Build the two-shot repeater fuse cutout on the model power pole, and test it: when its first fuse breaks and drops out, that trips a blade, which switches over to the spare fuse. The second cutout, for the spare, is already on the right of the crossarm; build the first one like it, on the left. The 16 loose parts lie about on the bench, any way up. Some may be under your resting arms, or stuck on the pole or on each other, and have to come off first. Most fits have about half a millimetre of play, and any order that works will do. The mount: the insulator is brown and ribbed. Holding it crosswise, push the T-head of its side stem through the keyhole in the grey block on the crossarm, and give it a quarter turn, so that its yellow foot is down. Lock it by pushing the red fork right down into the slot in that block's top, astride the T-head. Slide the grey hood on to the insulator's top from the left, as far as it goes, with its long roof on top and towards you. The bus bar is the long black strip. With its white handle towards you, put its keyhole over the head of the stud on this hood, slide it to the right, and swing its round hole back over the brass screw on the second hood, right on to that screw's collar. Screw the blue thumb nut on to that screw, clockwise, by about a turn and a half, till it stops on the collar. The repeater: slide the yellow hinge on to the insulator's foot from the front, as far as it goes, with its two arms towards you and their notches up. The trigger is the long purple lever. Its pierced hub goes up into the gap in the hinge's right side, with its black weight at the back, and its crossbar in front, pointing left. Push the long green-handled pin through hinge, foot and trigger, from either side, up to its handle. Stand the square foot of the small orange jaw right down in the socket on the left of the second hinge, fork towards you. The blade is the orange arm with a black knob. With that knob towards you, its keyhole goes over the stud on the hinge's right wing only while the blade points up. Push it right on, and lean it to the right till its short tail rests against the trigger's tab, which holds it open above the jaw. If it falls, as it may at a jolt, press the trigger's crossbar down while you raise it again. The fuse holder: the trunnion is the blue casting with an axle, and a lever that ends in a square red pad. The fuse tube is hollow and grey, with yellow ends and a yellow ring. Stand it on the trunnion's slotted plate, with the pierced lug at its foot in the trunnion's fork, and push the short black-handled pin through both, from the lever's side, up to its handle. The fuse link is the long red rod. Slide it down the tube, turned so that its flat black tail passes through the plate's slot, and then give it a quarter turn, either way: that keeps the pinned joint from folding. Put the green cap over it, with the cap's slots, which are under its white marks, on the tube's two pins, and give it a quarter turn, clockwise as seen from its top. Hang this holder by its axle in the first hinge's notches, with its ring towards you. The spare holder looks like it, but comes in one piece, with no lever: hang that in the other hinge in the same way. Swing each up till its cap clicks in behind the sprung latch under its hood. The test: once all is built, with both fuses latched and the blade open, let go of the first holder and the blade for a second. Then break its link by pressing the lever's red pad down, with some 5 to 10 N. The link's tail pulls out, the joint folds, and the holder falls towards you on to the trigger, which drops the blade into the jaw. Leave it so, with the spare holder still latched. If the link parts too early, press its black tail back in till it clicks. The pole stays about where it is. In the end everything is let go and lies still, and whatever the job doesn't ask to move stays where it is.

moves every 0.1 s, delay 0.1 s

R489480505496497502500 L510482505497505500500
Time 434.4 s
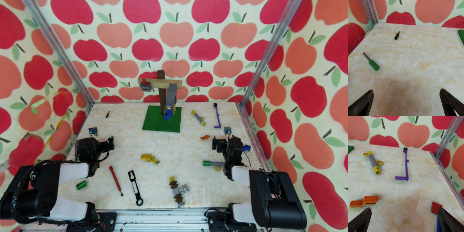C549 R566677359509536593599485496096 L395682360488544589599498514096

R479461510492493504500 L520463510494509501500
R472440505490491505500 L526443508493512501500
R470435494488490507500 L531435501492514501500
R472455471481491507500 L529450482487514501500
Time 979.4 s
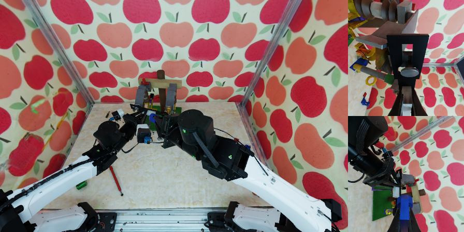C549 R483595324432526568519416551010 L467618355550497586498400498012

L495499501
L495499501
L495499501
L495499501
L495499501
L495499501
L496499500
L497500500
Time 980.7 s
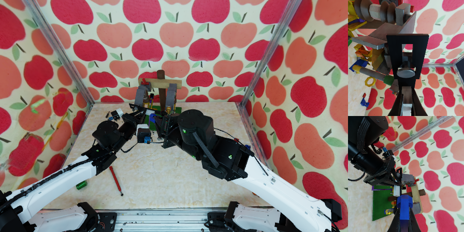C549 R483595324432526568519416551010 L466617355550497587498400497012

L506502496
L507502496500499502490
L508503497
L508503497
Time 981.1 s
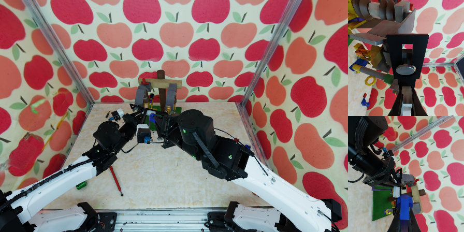C549 R483595324432526568519416551010 L467617354550497587499400497012

L510503497
L512502496
L511502497
L511501497
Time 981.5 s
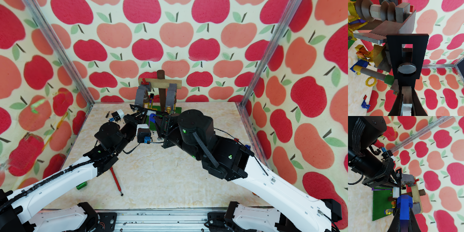C549 R483595324432526568519416551010 L467617354547497588500400497012

L511501497
L511501497
L511501497
L511501497
L511501497
L509500497
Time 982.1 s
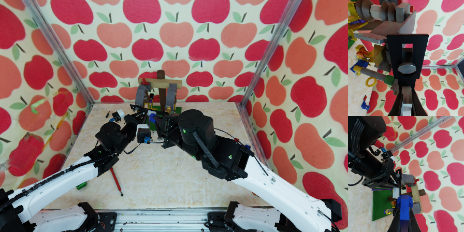C549 R483595324432526568519416551010 L468617354546497589500400497012

L508501497
L507501497500503500490
L506501497500503500490
L506501497500503500490
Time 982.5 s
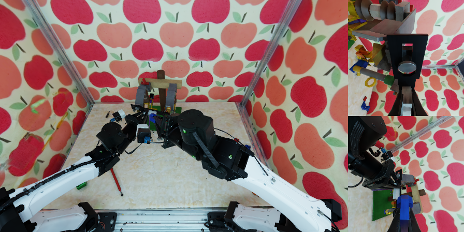C549 R483595324432526568519416551010 L469617354546497589500400497012

L506501497500503500490
L506501497500503500490
L506501497500503500490
L506501496500503500490
L505501496499503500490
L505501497499503500490
L505501497499503500490
L505501496500503500490
L505499499498502500490
L505498502497501499490
L505498505497496499490
L502499509497489499490
L496500510497488499490
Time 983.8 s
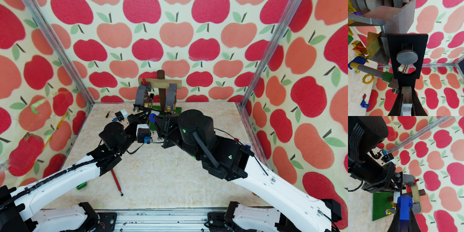C549 R483595324432526568519416551010 L472616354546498589500400498012

L494501510498491499490
L495501509499494499490
L495501508499496499490
L496501508499497499490
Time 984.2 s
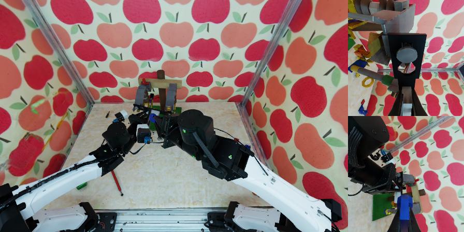C549 R483595324432526568519416551010 L471616354541499591500400498012

L496501507499497499490
L496501507499497499490
L496501507499497499490
L496501507499497499490
L496501507499497499490
L496501507499497499490
L496501507499497499490
L496501507
L496501507
L494501507499497499490
L492501507499497499490
L491501507499497499490
L490501506499497499490
L493501506499495499490
L494501506499493499490
L494501506499493499490
L493501507499494499490
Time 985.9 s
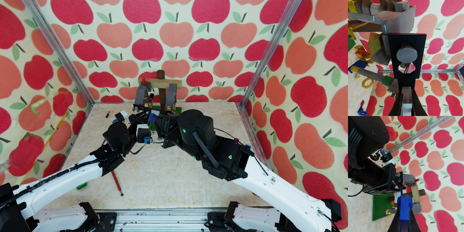C549 R483595324432526568519416551010 L471617354539499592500400499012

L493501507499495499490
L494501507499496499490
L494501507499496499490
L494500507499496499490
L493500507499496499490
L494501507499496499490
L494501507499496499490
L494501507499496499490
L494500507499496499490
L494500507499496499490
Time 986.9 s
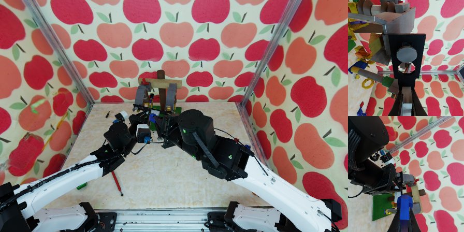C549 R483595324432526568519416551010 L471617354538499592500400499012

L494500506499496499490
L492500504500500499490
L491500502500505500490
L491501502500504500490
L493501501500504500490
L493503501
L493503501
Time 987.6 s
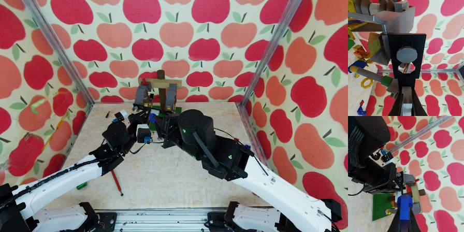C549 R483595324432526568519416551010 L471616354541499591500400499012

L492503501
L492503501
L492503501
L492503501
L492503501
L492503501
L493503502
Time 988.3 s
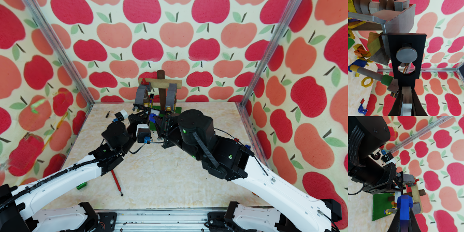C549 R483595324432526568519416551010 L471616354543499590500400499012

L494502502
L496502502
L496502502
L496502502
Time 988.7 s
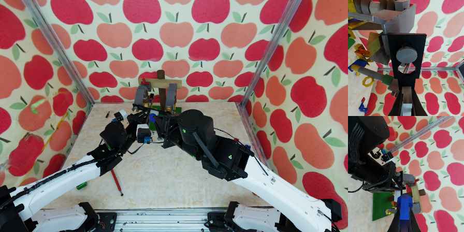C549 R483595324432526568519416551010 L470616354543498590500400499012

L496502502
L496501502
L496501502
L497501502
L497501502
L497501502
L497501502
L497501502
L497501502
L497501502
L498501501
L499501501
L499501501
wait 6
L500501502499498500490
L500501503499496500490
L501501504499493500490
L503501505499491500490
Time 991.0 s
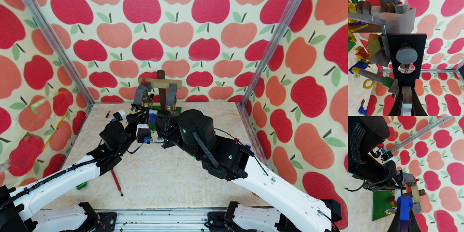C549 R483595324432526568519416551010 L469617355540499592500400499012

L504500504500493500490
L502499503500494500490
L501498502500497501490
L502499501
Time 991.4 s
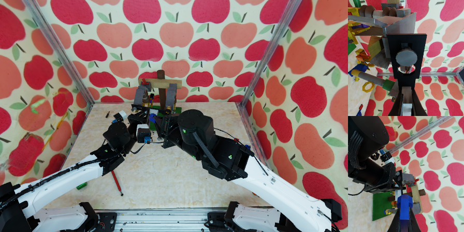C549 R483595324432526568519416551010 L469617356536498593499400498012

L502499501
L502499501
L502499501
L502499501
L502499501
L502499500
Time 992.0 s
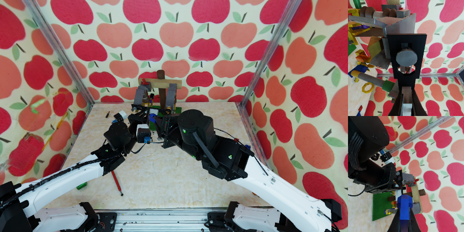C549 R483595324432526568519416551010 L469617356534498594499400498012

hold
L502500499
L502500499
L503500501499499501490
L504500502499497500490
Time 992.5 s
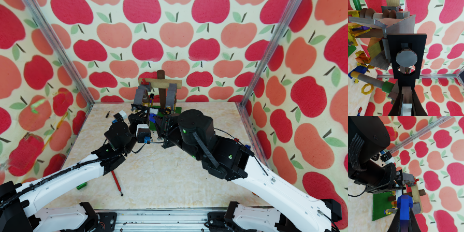C549 R483595324432526568519416551010 L469617356534498594499400498012

L504500504499494500490
L504500504499492500490
L502501503499494500490
L501501502499497500490
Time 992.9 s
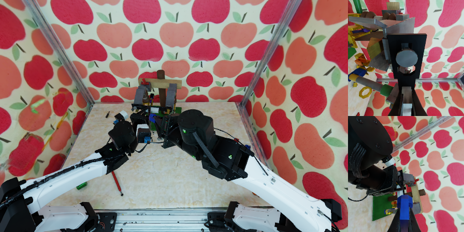C549 R483595324432526568519416551010 L470616357527499596499400499012

hold
hold
hold
hold
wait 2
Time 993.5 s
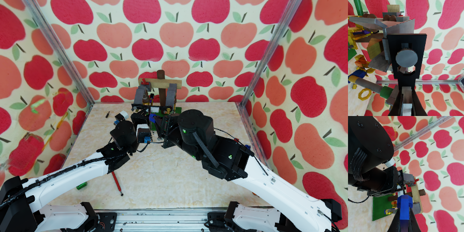C549 R483595324432526568519416551010 L470616358525499597500400499012

hold
hold
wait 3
L501501500500500501527
L501501499500500501527
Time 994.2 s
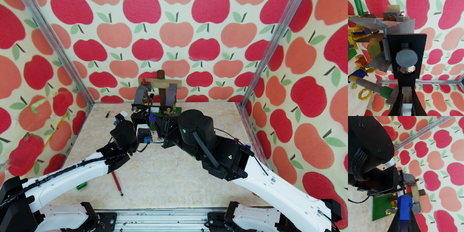C549 R483595324432526568519416551010 L470616358525499597499400499017

L501501500500500500521
hold
L501502499
L502502499
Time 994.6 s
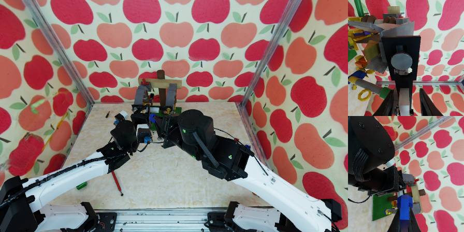C549 R483595324432526568519416551010 L470616358524499597499400499038

L502501499
L502501498
L502502498
L502502499
L502502499
L502502499
L502502499
L502502499
L502502498
L502502498
L502502499
L501502499
hold
L498502488
L495502478
L492502468
L488501462
L492497475498506504491
L497495489495512509491
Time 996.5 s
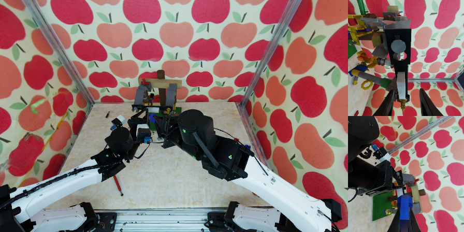C549 R483595324432526568519416551010 L468614348526497596498400498034

L503496496492518512495
L508494495491523514500
R500504507505505496491 L510497488490527514500
R500509513510510492491 L511501485489529514500
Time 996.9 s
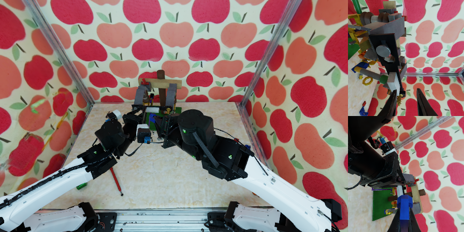C549 R483595324432526569519416551010 L467610350537505593505400503029

R500513518513514489491 L510507483488530514500
R500516520514516486491 L510511481487530513500
R503513520515518485491 L508514480487531512500
R506509519516520485491 L507516480486531511500
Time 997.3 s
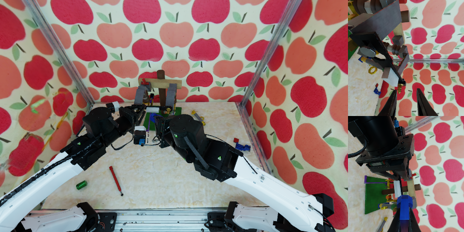C549 R482600329443525578515410540010 L467607349555517582517402509029

R508507516517520486491 L505517480486531509500
R508507515516520485491 L504517478485532506500
R509508513516520485491 L501512475486532503500
R510507512515521485491 L498506473486532499500
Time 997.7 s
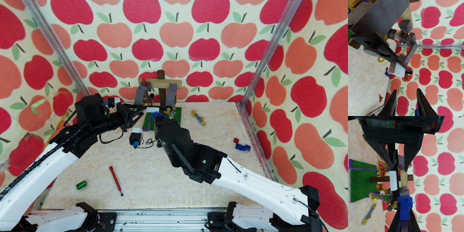C549 R483603333460520590506403525010 L465609347571530564526405516029

R510508509515521484491 L495499470487532495500
R511507508514521484491 L493494468487531492500
R511509506513521483491 L497496471491525493500
R511510506512521483491 L503498475494518494500
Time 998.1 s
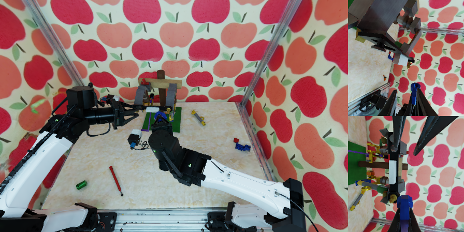C549 R484608336482511598492401510010 L461607344585533541527406521029

R511512505511521483491 L506501479496512496500
R511513503509519485491 L506501484497509497500
R510509501507516488491 L504501488498506498500
R510506499505513491491 L503501490498505499500
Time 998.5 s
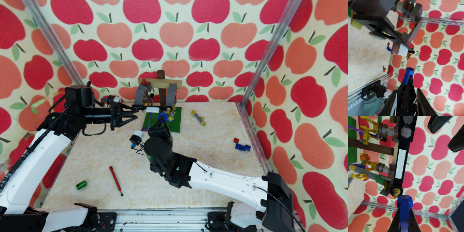C549 R486613338500503600476403503010 L461607341588532534526406521029

R509504498503511493491 L503501491499505499500
R507507497502509494491 L503501491499505499500
R505511497501508493491 L503500492499504499500
R504514497500507492491 L503500492499504499500
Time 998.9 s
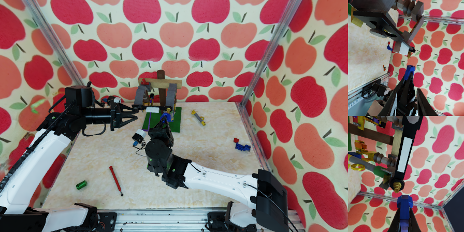C549 R489613339510499600473404502010 L461608341589532533526406522029

R503514497500507492491 L503499493499504499500
R502510497500505494491 L503499493499504498500
R501507497499503495491 L503499493500504498500
R500505497499501496491 L503500493500504498500
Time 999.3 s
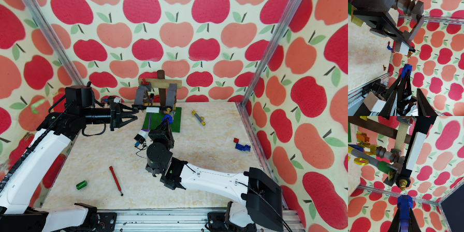C549 R490616339516498599469405503010 L461607341589533533526406522029

R498505497499500497491 L503500493500504499500
R498505497499500497491 L503500493499504499500
R498506497499500497491 L502500493500504499500
R498506497499500497491 L502500493499504498500
